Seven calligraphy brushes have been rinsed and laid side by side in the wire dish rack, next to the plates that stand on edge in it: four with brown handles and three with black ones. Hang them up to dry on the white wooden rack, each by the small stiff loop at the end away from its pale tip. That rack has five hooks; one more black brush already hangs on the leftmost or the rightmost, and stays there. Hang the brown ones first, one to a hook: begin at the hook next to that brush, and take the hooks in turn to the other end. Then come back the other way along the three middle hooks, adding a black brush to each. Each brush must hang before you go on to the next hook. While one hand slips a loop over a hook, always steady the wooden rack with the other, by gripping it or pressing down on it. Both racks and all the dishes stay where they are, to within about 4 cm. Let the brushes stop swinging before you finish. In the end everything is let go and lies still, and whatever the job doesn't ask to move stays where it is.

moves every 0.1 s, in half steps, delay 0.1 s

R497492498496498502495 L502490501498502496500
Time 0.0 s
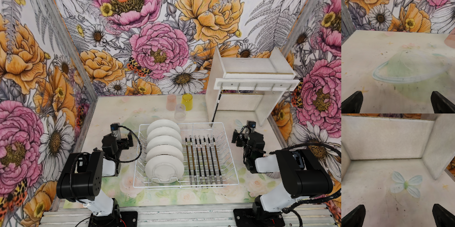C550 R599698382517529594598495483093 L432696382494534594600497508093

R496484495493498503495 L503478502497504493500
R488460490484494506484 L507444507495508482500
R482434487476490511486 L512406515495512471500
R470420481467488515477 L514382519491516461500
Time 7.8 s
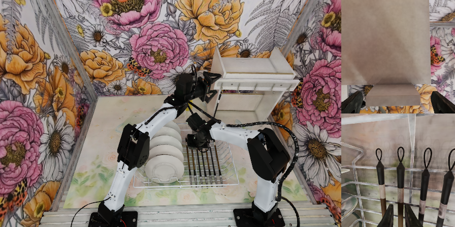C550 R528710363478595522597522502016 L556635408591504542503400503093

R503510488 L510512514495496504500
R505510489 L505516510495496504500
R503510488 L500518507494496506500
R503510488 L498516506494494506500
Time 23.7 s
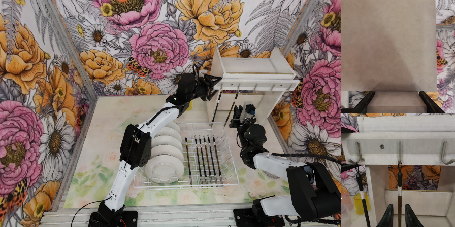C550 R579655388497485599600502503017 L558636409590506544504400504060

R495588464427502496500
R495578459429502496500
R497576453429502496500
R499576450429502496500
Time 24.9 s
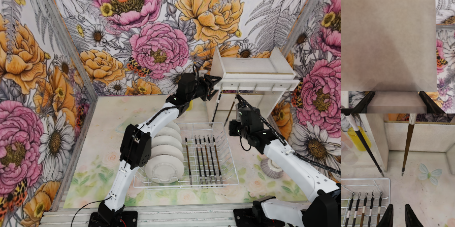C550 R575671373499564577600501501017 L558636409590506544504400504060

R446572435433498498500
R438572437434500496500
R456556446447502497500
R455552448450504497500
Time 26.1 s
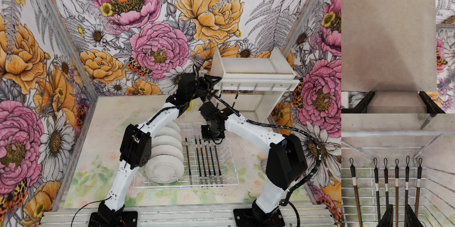C550 R548692366498595530600502501017 L558636409590506544504400504060

R505546465482502495500
R505548465483502494500
R508546465483500494500
R509544463483500494500
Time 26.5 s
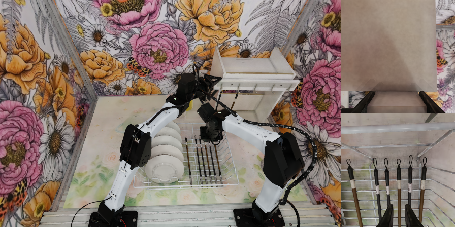C550 R547695366498596528600502499017 L558636409590506544504400504060

R509540463483500494500
R511542464483500494500
R511544464482500491500
R512542463482500491500
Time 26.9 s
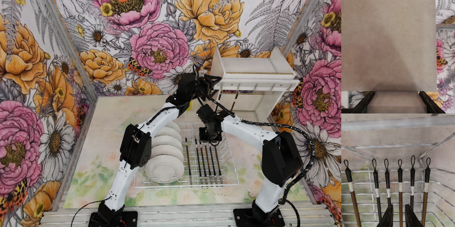C550 R546698366498596528600503499017 L558636409590506544504400504060

R512534463484500492500
R515528462484498492500
R515526462484498492500
R515524462484498492500
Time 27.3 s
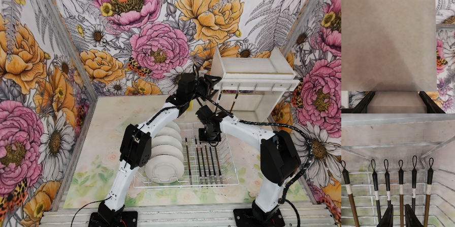C550 R546699367498596527600503498017 L558636409590506544504400504060

R516524460484498492500
R514522464484498492500
R511514471487500494500
R508508484493500496500
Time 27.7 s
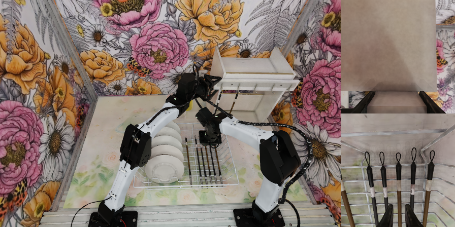C550 R547702363500597523600501499017 L558636409590506544504400504060

R506504490
R503502495
hold
hold
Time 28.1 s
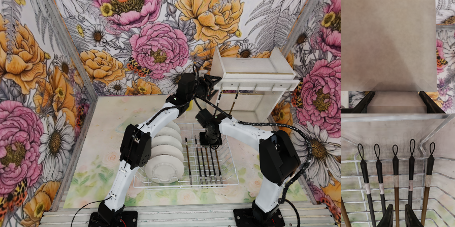C550 R548703361501598520600499499017 L558636409590506544504400504060

R501496503
R501496503
R501498503
R501496503
R499498502
R501496503
R501498503
R499498502
R499498502
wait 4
R499506502
R500514500
R498522499500498500500
R497526501
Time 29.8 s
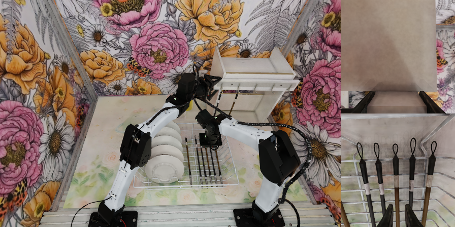C550 R548704361501598520600499499017 L558636409590506544504400504060

R496526502
R496526502
R496528502
R495528504
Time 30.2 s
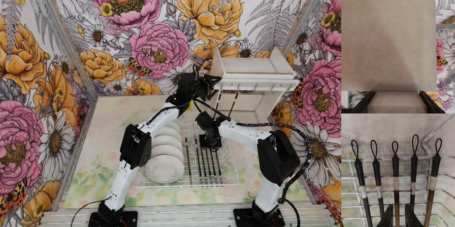C550 R548706361501598521600499499017 L558636409590506544504400504060

R495530504
R496530502
R497524501
R499518502
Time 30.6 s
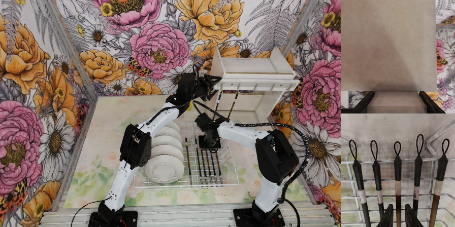C550 R547709361500598521600500499017 L558636409590506544504400504060

R500516500
R500516500
R501514498
R501508498
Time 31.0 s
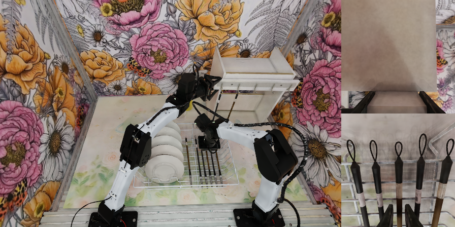C550 R547710361500598521600500500017 L558636409590506544504400504060

hold
hold
hold
R500500500500500500483
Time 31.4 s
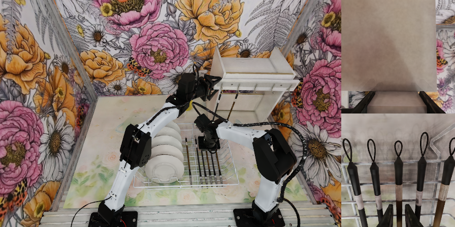C550 R547711361501598521600499500017 L558636409590506544504400504060

R500500500500500500483
R500500500500500500495
R500500500500500500495
R500500500500498500495
R503486499
R503474499
R506450499
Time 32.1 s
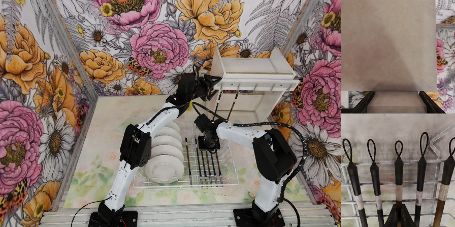C550 R547711361501598520600499500006 L558636409590506544504400504060

R506428502
R515392507506498502495
R520366510512498503495
R537344509519498503495
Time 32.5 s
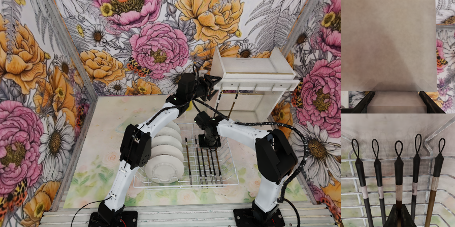C550 R547704361502598520600498500006 L558636409590506544504400504060

R553338510522498502495
R576346508529496499495
R590356507534496498495
R606370508542496498495
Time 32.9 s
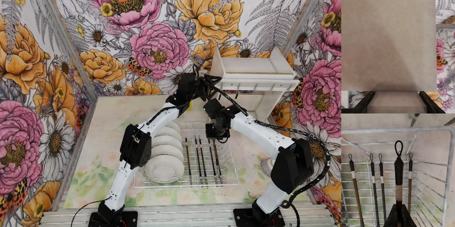C550 R554683364499595532600501499006 L558636409590506544504400504060

R614378511549496498495
R611398516553494495495
R599412523555494495495
R575430535559492497495
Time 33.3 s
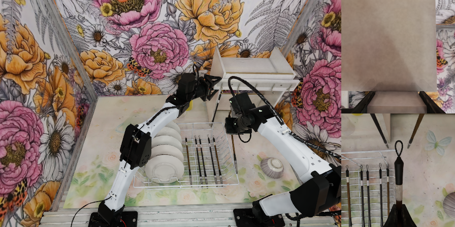C550 R572667364500586551600502498006 L558636409590506544504400504060

R558442544563494497495
R542450550567494499495
R533450556571494500495
R530444561575494500495
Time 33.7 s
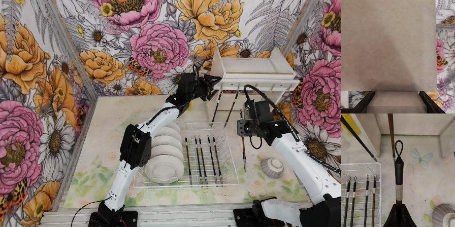C550 R583666366502573568600499498006 L558636409590506544504400504060

R526436564577494501495
R526428564582494502495
R526418564584494501495
R527414562584494501495
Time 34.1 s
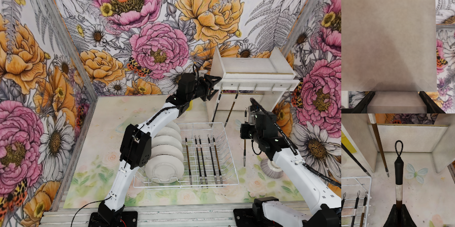C550 R589670371503554584600499497006 L558636409590506544504400504060

R526406559587496501495
R526402557588494499495
R526400552589494497495
R528402549589496497495
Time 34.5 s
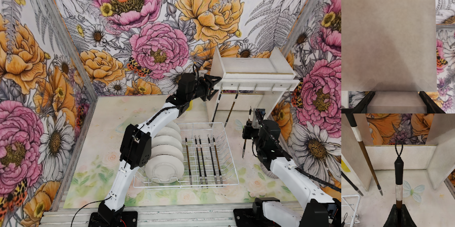C550 R595671378504530595600501495006 L558636409590506544504400504060

R527396543590496496495
R517390530577494494495
R508382524570494494495
R503382521565494494495
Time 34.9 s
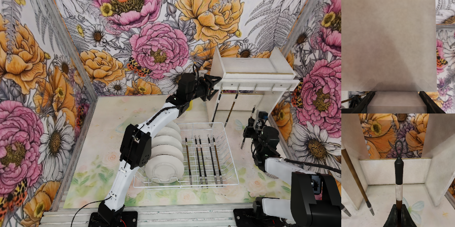C550 R600672385505508600600503494006 L558636409590506544504400504060

R503404521555496495495
R505422515545498496495
R501422510538498496495
R498422511535498496495
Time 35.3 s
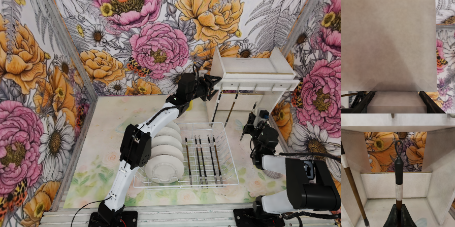C550 R600669389504494600600503496006 L558636409590506544504400504060

R496430514531498496495
R494434517527498495495
R496430514525498497495
R496426510525498497495
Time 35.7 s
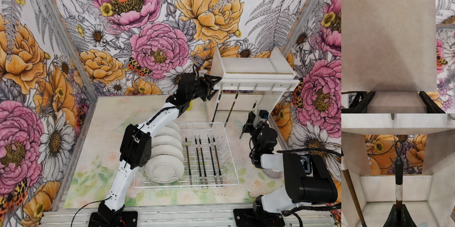C550 R600669391504491600600503496006 L558636409590506544504400504060

R497430505525498497495
R498434503524498496494
R498434503524498496495
R498436503523498498495
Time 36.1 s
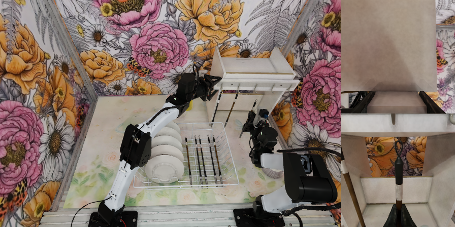C550 R600667391504490599600502496006 L558636409590506544504400504060

R496442502521498497495
R497458501515498498495
R497476498510498499494
R498488499
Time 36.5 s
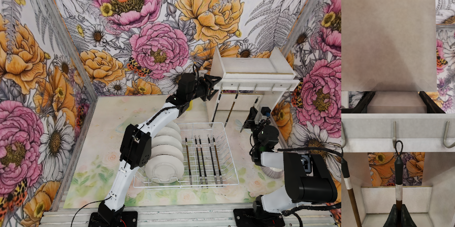C550 R600661392504481598600502496006 L558636409590506544504400504060

R498494499
R500500500
hold
hold
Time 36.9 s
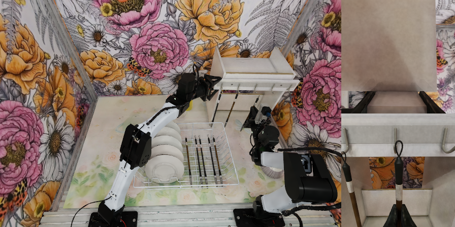C550 R600660392504479598600502497006 L558636409590506544504400504060

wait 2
R497502505
R495504511
R495506511
R496512514
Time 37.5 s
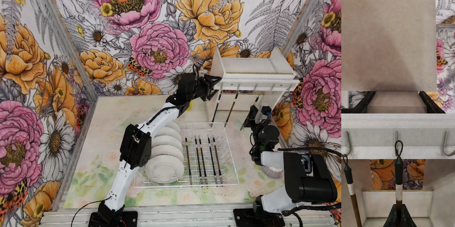C550 R599658393503478598600502497006 L558636409590506544504400504060

R497516517
R498514515
R498512511
R501514506
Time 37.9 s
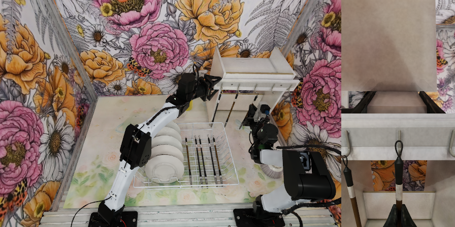C550 R598658394502478598600502498006 L558636409590506544504400504060

R502514504
R502514504
R502514504
R502512504
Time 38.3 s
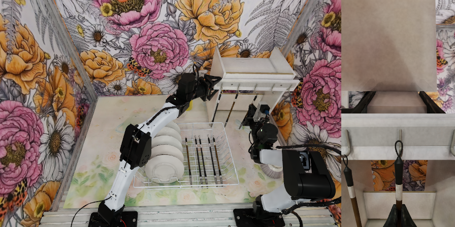C550 R598659395502479598600502498006 L558636409590506544504400504060

R503508502
hold
hold
hold
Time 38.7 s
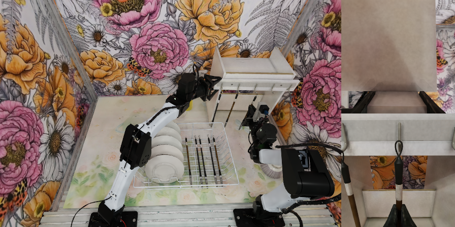C550 R598660395503480598600502498006 L558636409590506544504400504060

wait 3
R500502504
R501502510
R501502513
R501498513
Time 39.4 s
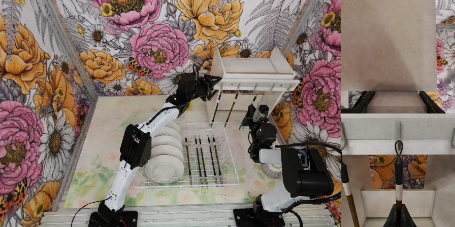C550 R599661396503480598600502497006 L558636409590506544504400504060

R501496510
R501496510
R500496514
R501498517
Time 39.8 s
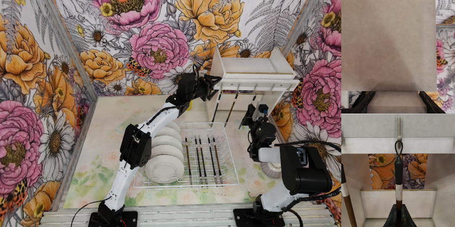C550 R599661397503480598600502497006 L558636409590506544504400504060

R501500522
R501500524
R501500522
R500500519
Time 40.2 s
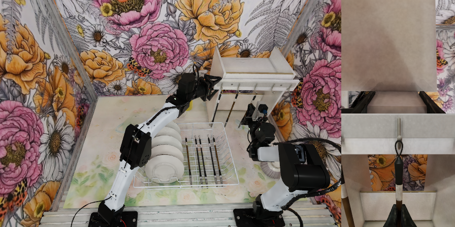C550 R599661398503478597600502497006 L558636409590506544504400504060

R499500516
R500500514
R500500514
R500500514
R500500514
R500500514
R500500507
R499500502
R500500496
R499500490
R499500487
R499496483
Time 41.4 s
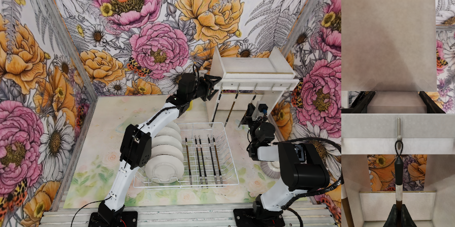C550 R599661398503478598600502497006 L558636409589506545504400504060

R500490481
R499496483
R499506487493500500494
R499518490491498499494
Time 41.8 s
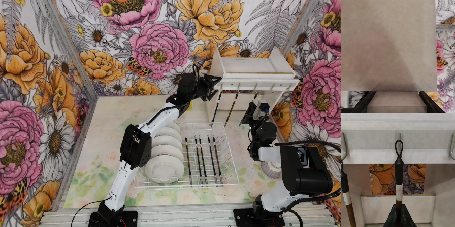C550 R599657397503476597600502497006 L558636409589506545504400504060

R501520491491500499494
R501516491493500500494
R498516492493498500494
R500512493493498500494
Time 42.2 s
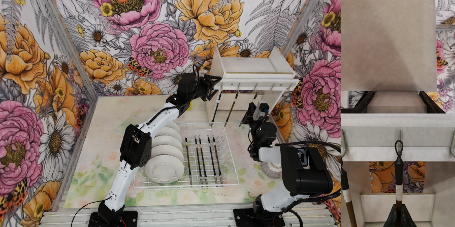C550 R599659397503478597600502497006 L558636409589506545504400504060

R499504494
R497502498
hold
R499504502
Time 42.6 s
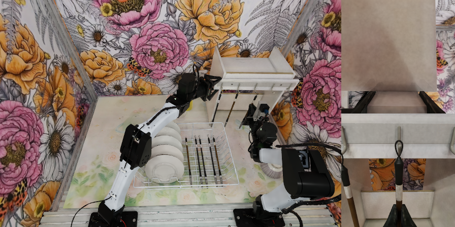C550 R599659396503480598600502497006 L558636409589506545504400504060

hold
hold
hold
hold
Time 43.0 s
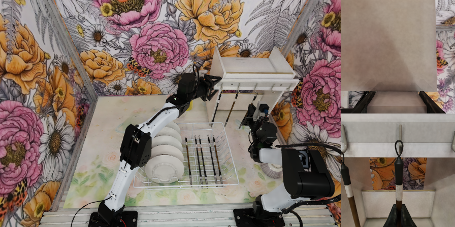C550 R598659396503480598600501498006 L558636409589506545504400504060

hold
R504500500
R507498500
R507498500
R507498500
hold
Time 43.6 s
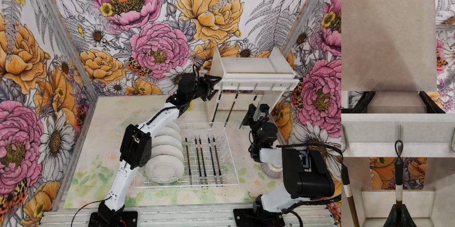C550 R599660396502480598600501498006 L558636409589506545504400504060

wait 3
R500498504
R496498510
R497498512
R497498517
R497498519
R496496521
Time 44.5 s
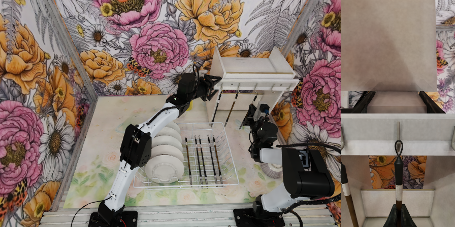C550 R599660396502481598600501498006 L558636409589506545504400504060

R496496521
R495496523
R495496523
R496498526
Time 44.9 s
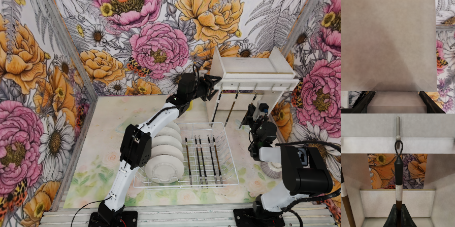C550 R599661397502481598600501498006 L558636409589506545504400504060

R497498524
R497498524
R498498522
R496498521
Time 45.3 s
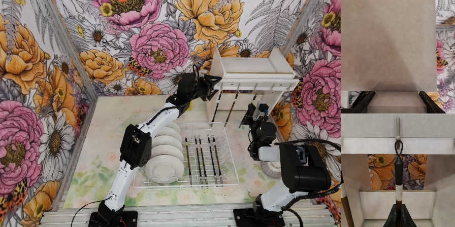C550 R599661398502479598600501498006 L558636409589506545504400504060

R496498521
R495498523
R496498521
R496498521
R498498515
R497498508
R497500501
R498500496
R498500496
R498498489
R498496485
R498494485
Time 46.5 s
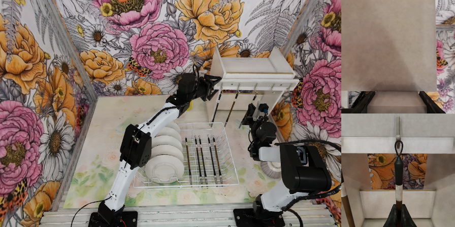C550 R599661397502480598600501498006 L558636409589506545504400504060

R500490486
R500488486
R500490488
R500492493
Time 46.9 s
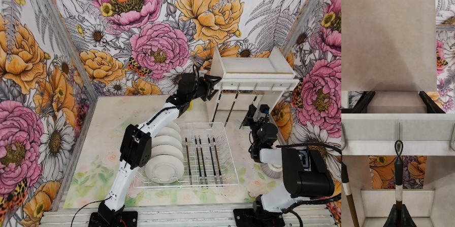C550 R599660395502480598600501498006 L558636409589506545504400504060

hold
hold
hold
hold
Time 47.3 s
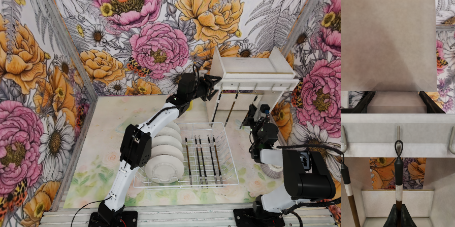C550 R599659395502480598600501498006 L558636409589506545504400504060

hold
hold
hold
hold
hold
